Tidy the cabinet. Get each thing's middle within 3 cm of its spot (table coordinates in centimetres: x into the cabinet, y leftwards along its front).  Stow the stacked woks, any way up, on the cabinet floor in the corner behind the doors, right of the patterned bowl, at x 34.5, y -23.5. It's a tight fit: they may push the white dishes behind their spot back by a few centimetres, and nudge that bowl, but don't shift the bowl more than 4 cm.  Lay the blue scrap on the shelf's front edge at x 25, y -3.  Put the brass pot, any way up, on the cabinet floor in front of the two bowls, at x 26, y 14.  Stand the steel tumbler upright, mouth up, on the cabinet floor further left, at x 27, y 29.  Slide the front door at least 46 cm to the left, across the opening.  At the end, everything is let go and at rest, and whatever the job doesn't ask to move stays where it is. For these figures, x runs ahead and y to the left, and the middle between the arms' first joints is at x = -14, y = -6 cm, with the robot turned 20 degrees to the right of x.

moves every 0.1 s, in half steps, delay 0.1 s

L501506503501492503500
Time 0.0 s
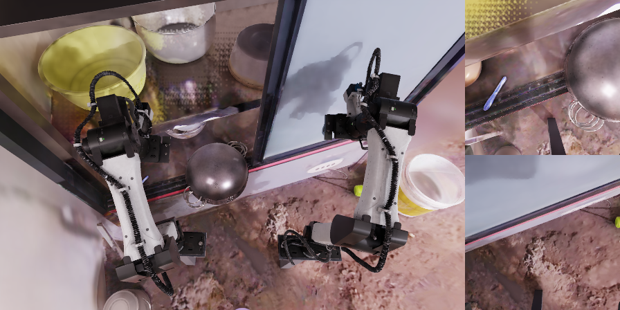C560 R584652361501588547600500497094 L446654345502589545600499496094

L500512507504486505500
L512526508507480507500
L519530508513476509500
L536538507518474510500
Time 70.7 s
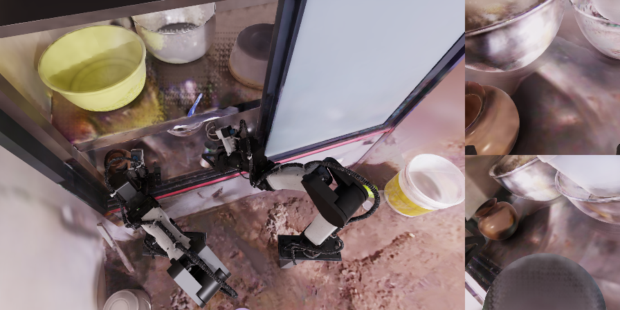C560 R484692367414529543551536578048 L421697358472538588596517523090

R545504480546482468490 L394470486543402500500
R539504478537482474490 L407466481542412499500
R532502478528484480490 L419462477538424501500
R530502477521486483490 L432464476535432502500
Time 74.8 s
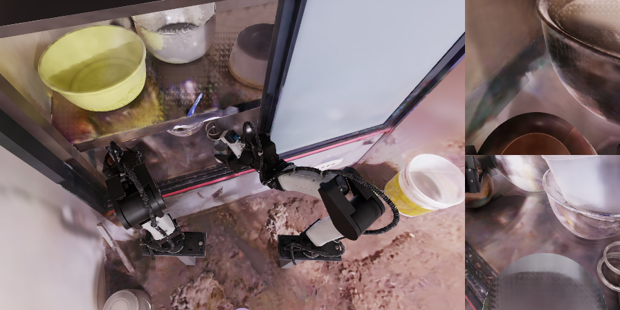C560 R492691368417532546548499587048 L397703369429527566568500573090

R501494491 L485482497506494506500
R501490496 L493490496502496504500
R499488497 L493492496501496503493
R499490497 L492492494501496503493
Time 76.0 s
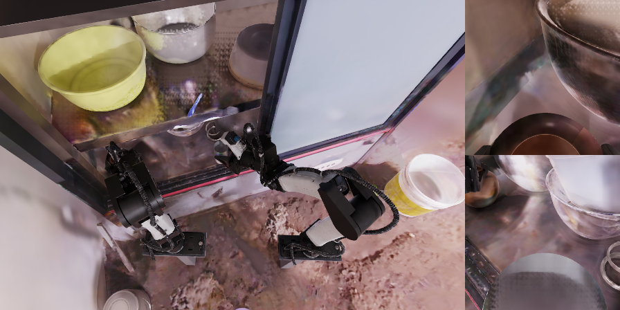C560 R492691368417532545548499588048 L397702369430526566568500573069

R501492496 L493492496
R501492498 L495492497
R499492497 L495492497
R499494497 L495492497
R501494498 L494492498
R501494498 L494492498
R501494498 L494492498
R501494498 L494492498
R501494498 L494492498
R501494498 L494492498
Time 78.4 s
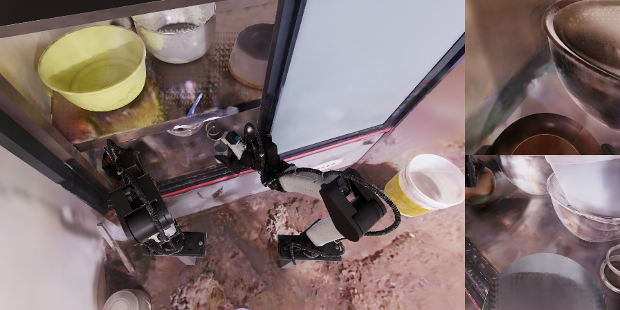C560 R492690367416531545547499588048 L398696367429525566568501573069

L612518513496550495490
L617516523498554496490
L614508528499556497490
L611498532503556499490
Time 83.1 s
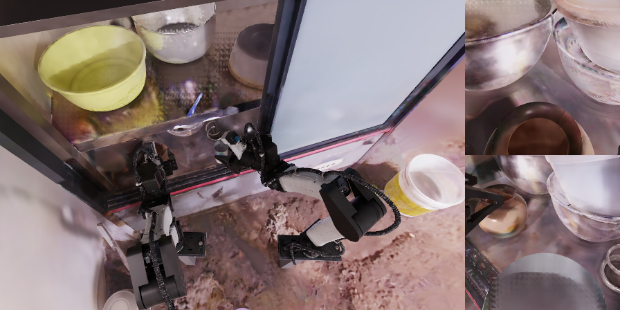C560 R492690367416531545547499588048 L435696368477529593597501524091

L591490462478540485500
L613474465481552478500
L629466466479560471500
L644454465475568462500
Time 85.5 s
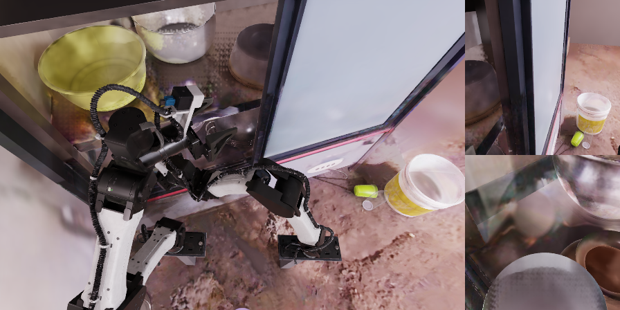C560 R428701355418537545548499588048 L499604339584503554554500416091

R386570527504526491490 L522522507486512503500
R403566533504522491490 L520520513490510501500
R413564536502520489490 L518518520491508499500
R430556540501518491490 L518518520491508499500
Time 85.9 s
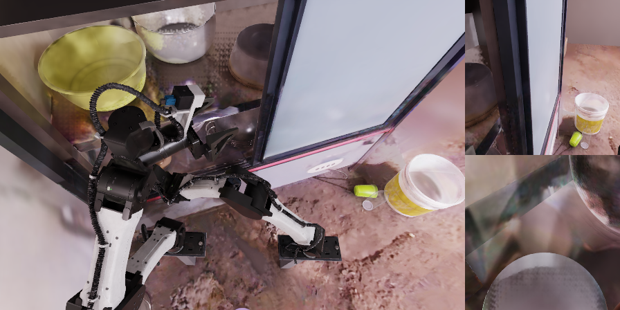C560 R409706359422536551554496584048 L499603338585502553553501415091

R439550541502516494490 L518518520491508499500
R455548537499512494490 L518518520491508499500
R467550535498508496490 L518520520491508499500
R475556529495504497490 L518520520491508499500
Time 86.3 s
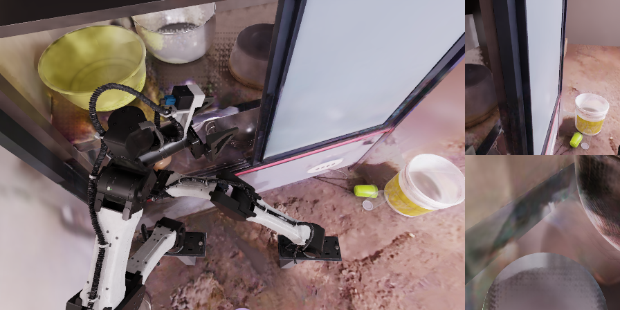C560 R399707363423534554556496583048 L499603338585502553553501415091

R480558525494502498490 L517520521491508499500
R484562523495502504490 L518522520490508501500
R488564518498502506490 L518522520490508501500
R491566510500502507490 L518524520488508499500
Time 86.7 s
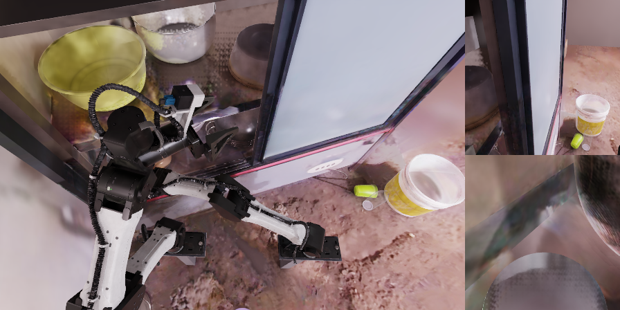C560 R397711367423534554557497582048 L499603338585501553553502415091

R489558505502500511490 L518524520488508499500
R492552502501502510490 L517524521488508499500
R497564501 L518524520490508501500
R500564500 L518524520490508501500
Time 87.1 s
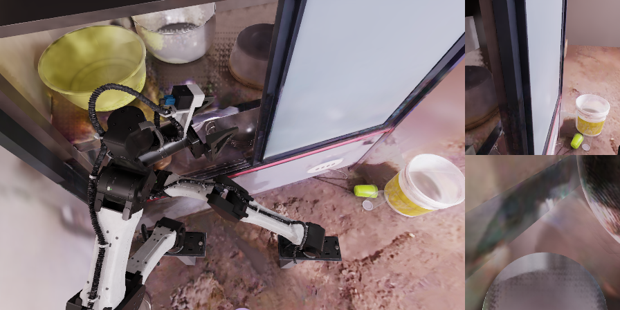C560 R395714367422531554556498583048 L499603338585501553553502415091

R503564499 L518524520488508499500
R502540494498500496490 L518524520488508499500
R498516489 L518524520488508499500
R499518490499498494490 L518524520490508501500
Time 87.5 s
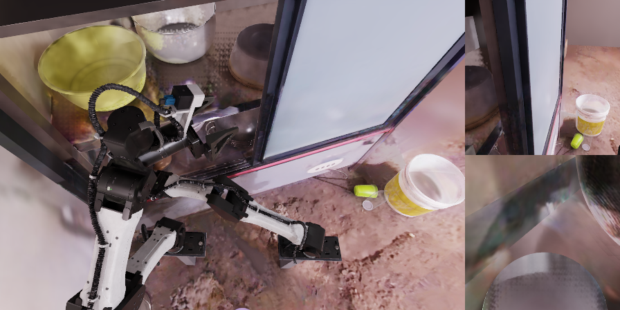C560 R395714367421529554556499583048 L499603338585501553553502415091

R499518490499498494490 L518524520490508501500
R500518493497500493490 L515522520490506501500
R499520490497500493490 L513518516491506499500
R499520490497500493490 L513516513491506499500
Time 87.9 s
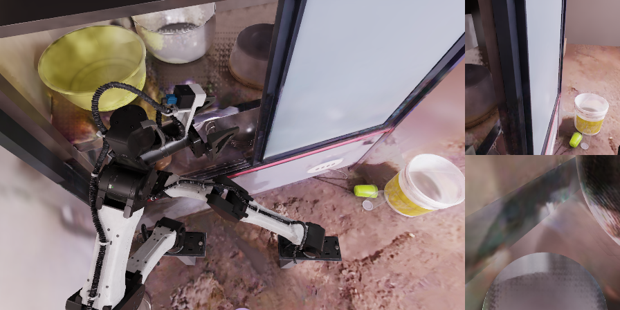C560 R395714367421529554556499583048 L500604339585502553553501415091

R500520493499500494490 L513516513491506499500
R502520494499500494490 L513516513491506499500
R502518494499500494490 L513516513491506499500
R500518493497500493490 L513516513491506499500
R500518493497500493490 L513516513491506499500
R500518493497500493490 L513516513491506499500
R500518493499500494490 L511516512493506500500
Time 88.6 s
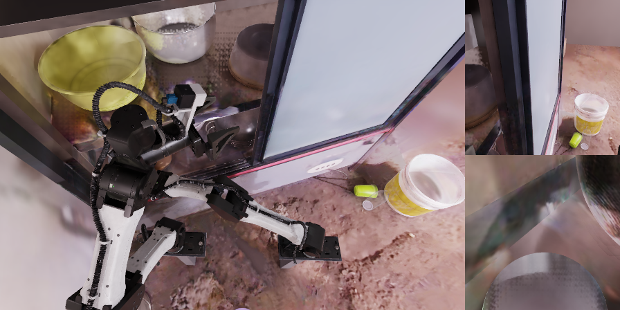C560 R395714367421529554556499583048 L500604340585502552552500415091

R500518493499500494490 L508510506494504501500
R501518496499500494490 L504504501
R501518496499500494490 L503498495
R501518496499500494490 L501498496
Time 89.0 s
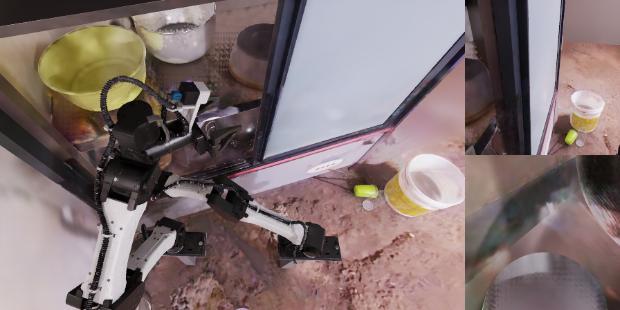C560 R395714367421529554556499583048 L501606341586504551551498414091

R501518496499500494490 L501498496
R501518496497500493490 L499498497
R501518496497500493490
R501518496
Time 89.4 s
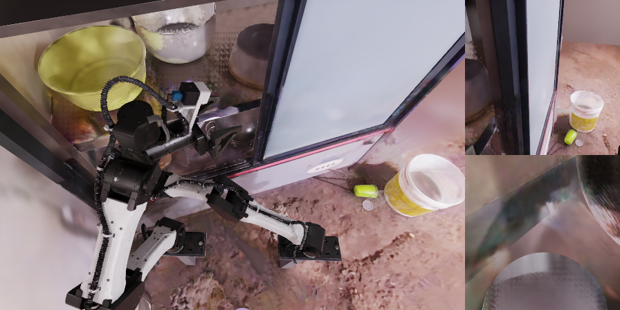C560 R395714367421530554556499583048 L501606341586504551551498414091

R501518496
R501518496 L499498497
R501516496
R501518496499500497523
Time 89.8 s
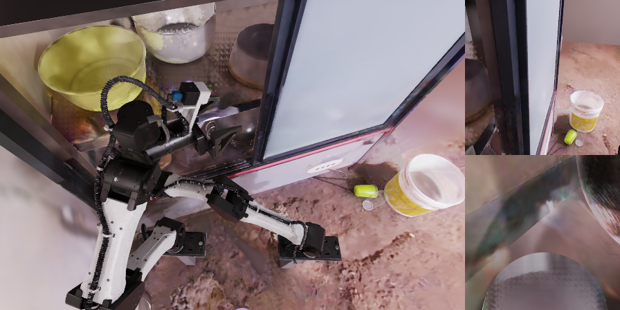C560 R395714367421530554556499583048 L501606341586504551551498414091

R501518496499500497523
R501516496499500497515
R499512497
R499510497
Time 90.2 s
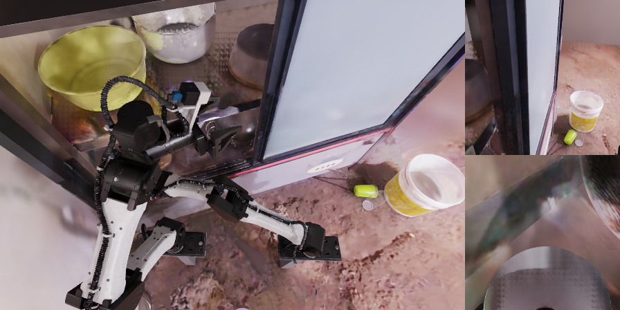C560 R396715367422532553556499583069 L502606341586504551551498414091

R498510499
R501496496502500504500
R502482494502500508500
R509468490503502509500
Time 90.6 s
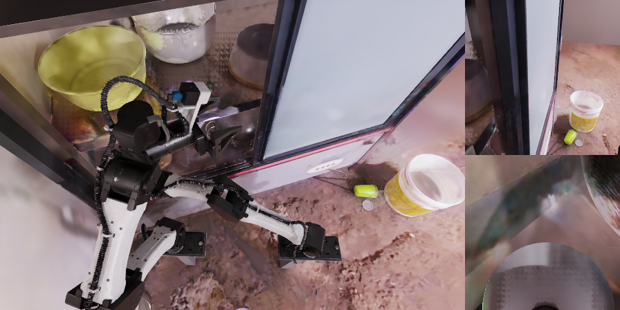C560 R396717367422534553555498583069 L502606341586504551551498414091

R512438486504502515500
R515404486508504520500
R515382486509504526500
R522378486509506526500
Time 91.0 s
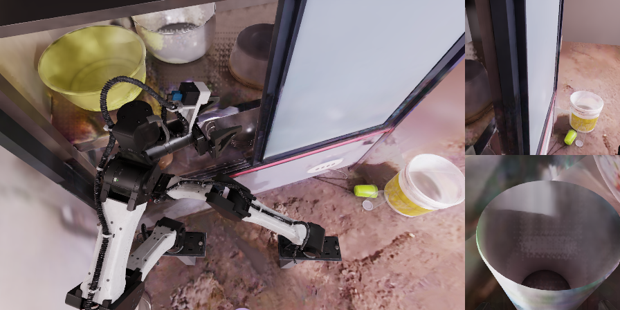C560 R401718363423538551555497584069 L501605341586504551551498414091

R530388484509508523500
R546398475510504517500
R558402467513500513500
R585398463510494509500
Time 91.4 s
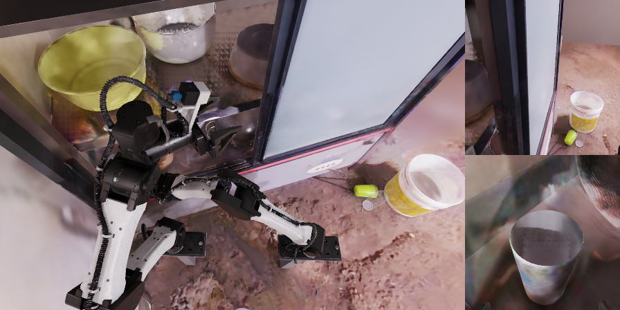C560 R409710359423537551554497584069 L501605341586504551551498414091

R604390467509488508500
R625386476506484509500
R634386484505482511500
R644400501501486510500
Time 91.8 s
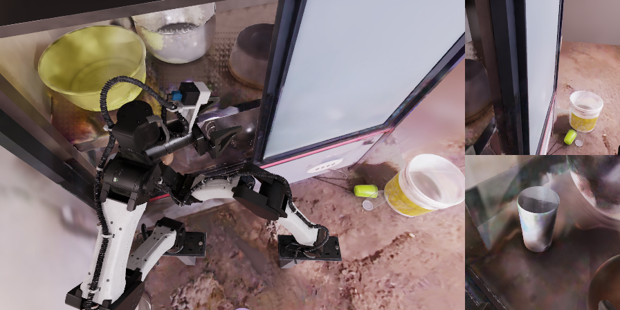C560 R430698352421541546548495588069 L501606341586504551551498414091

R648418506499486509500
R650436500496486507492
R654452493495486504492
R655462489495488504485
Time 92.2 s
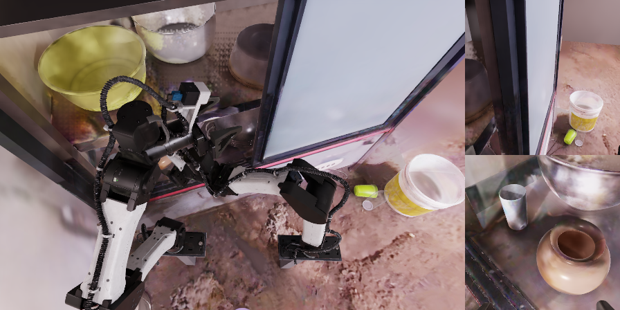C560 R456687355419540543546499589062 L501606341586504551551498414091

R657466485494488506489
R654466483496490509486
R652464482499492512491
R649464480503496514488
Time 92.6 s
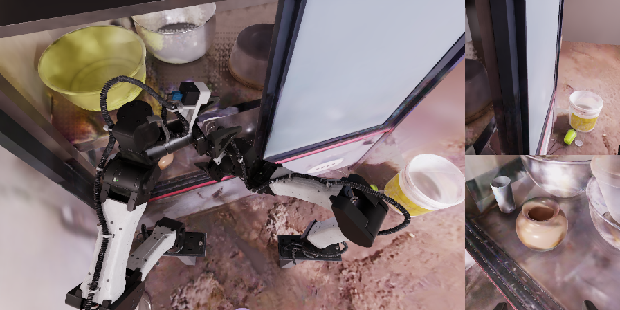C560 R484679355417537542547503588044 L501606341586504551551498414091

R647466479505498518492
R645470485508504517490
R643472488509510518494
R628474497510516517500
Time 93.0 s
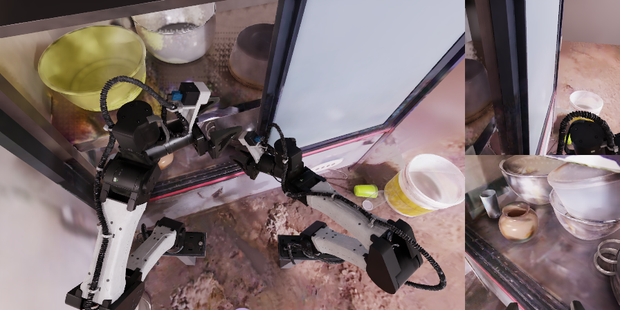C560 R511671356418525552554504584031 L501606341586504551551498414091

R614478502512518515500
R590482513509518511500
R575488521506518509500
R555486525506514506500
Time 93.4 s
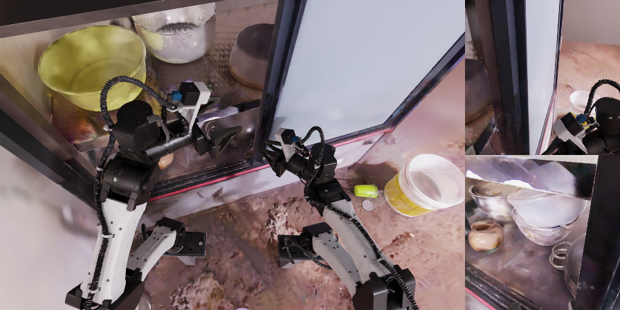C560 R530665360426515566567502574031 L501606341586504551551498414091

R544482527508512506500
R531476526510508507500
R525468524513506506500
R518464520514504505500
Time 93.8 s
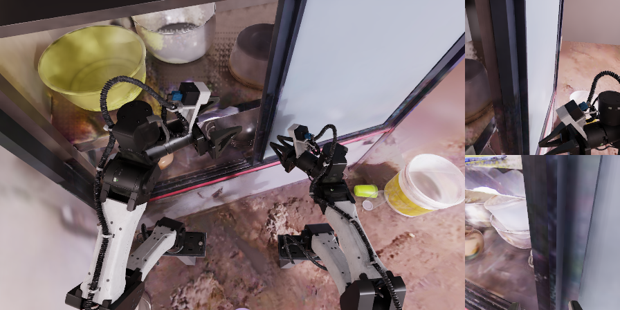C560 R537664363431513571572502569031 L501606341586504551551498414091

R517466518512504503500
R508466513512502503500
R502466511512500503500
R499472504513500502500
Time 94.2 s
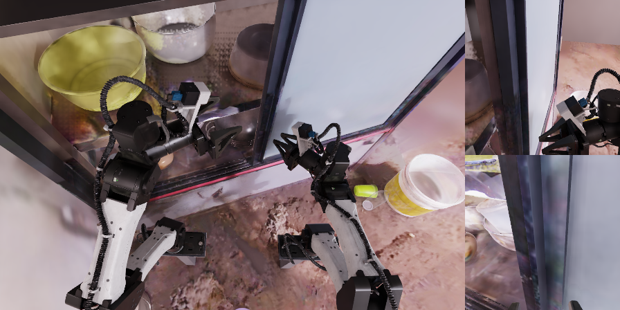C560 R539663364433512573574502568031 L501606341586504551551498414091

R497478501512498501500
R497480501512498501500
R498484503509498501500
R498484503509500501500
R498486503509500501500
R499484504509500501500
R499484504509500501500
R499484504509500501500
R499484504509500501500
R501486506509500501500
R499484504509500501500
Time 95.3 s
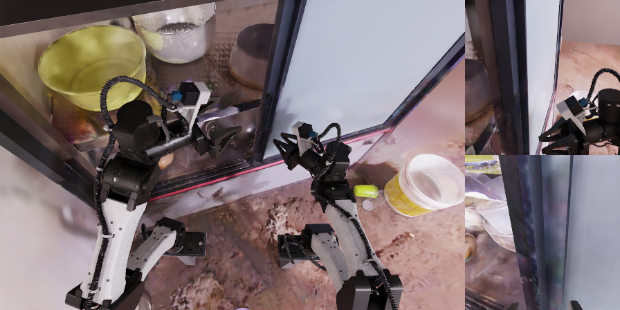C560 R539663364433511573574502568031 L501606341586504551551498414091

R501488503507500500500
R499490502
R501492503
R499492502
R501492503
R499492502
R501492503
R499492502
R501492503
R499492502
R501492503
R495486514507502500500
R492480526509506501500
R484472538511508502500
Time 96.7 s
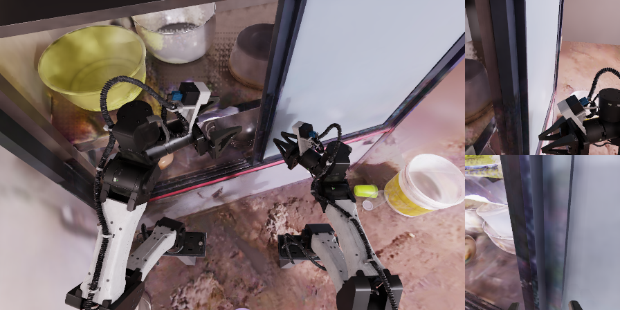C560 R538662365432510573573500568031 L501606341586504551551498414091

R479464546512510503500
R476462542512510503500
R477464535512510503500
R478468519509508504500
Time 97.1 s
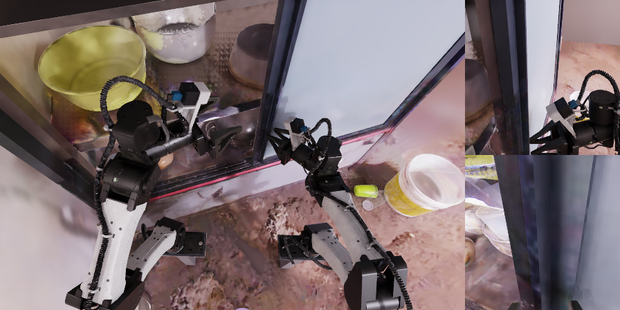C560 R533663369432511572573501569031 L501606341586504551551498414091

R478468507511506505500
R472466503511506505500
R469468503511504505500
R465472505509506504500
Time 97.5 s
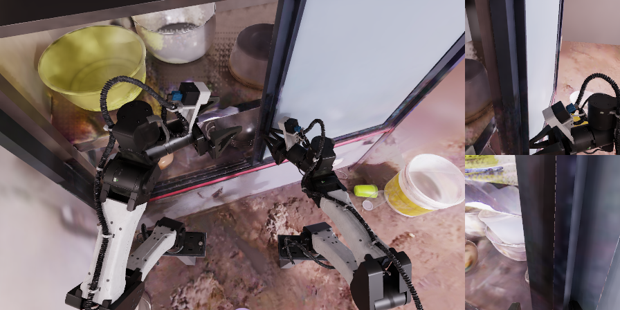C560 R530662368433511573574501567031 L501606341586504551551498414091

R454470503511502505500
R438464495513498506500
R428462492514496507500
R419460488513492509500
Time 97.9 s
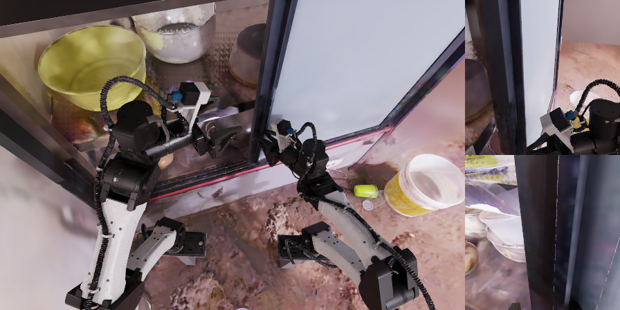C560 R523662366434511574575500566031 L501606341586504551551498414091

R410458487515490510500
R402456484512488511500
R400456483511490512500
R417456490511492512500
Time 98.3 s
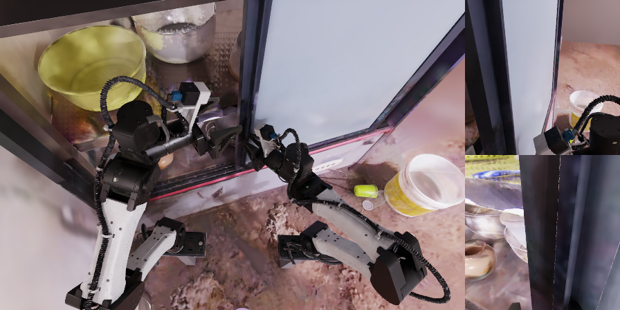C560 R510662361429511570570499571031 L501606341586504551551498414091

R421456492513494513500
R421456492510496514500
R423456492510496514500
R417456490510496514500
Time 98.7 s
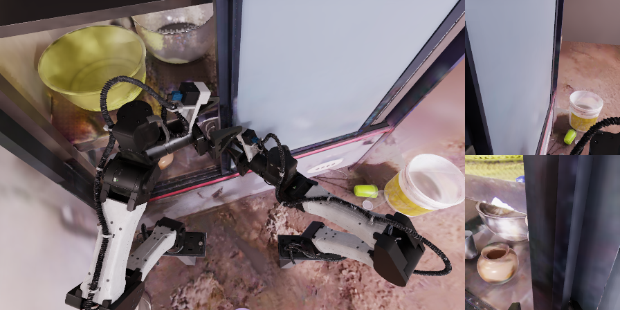C560 R498662357425511565565499576031 L501606341586504551551498414091

R414458488509494516500
R419458488507494514500
R416460489507494514500
R411464488505494513500
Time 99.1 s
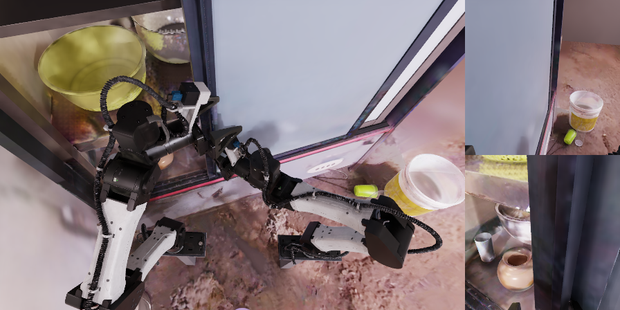C560 R485662353420511559560498580031 L501606341586504551551498414091

R421470492504498512500
R419472491504498512500
R417474490504498512500
R422476491502498511500
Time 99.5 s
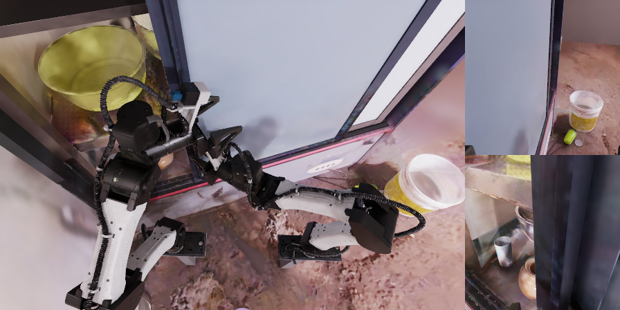C560 R472662349417511555556498583031 L501606341586504551551498414091

R416476489502496511500
R412480487501496510500
R419480488501496510500
R414484488502496508500
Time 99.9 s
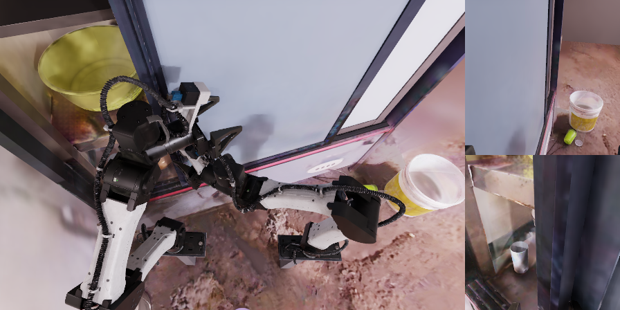C560 R460662344415511551551498586031 L501606341586504551551498414091

R412486487502496508500
R419488488502496508500
R415494486500496507500
R414498485499496504500
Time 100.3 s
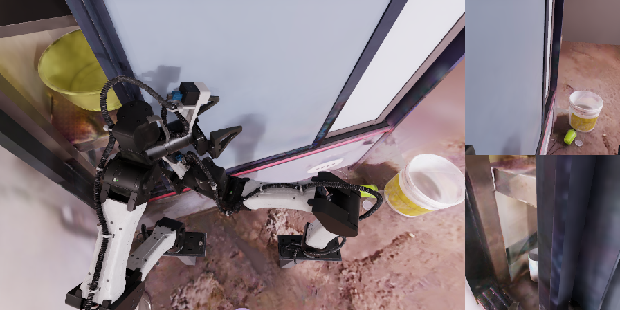C560 R448662340412511547547498588031 L501606341586504551551498414091

R419500488499496504500
R415508486499496502500
R414514485497496498500
R422518486
